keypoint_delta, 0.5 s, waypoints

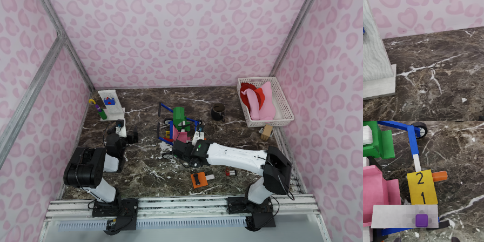R 74 832 411, 13 74 66, 98 -1 -19, 42. L -290 880 548, 2 24 97, 100 6 -4, 95. Camera 986, 0 83 55, 100 0 0

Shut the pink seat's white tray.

R500521519505494506496494508 L500500500
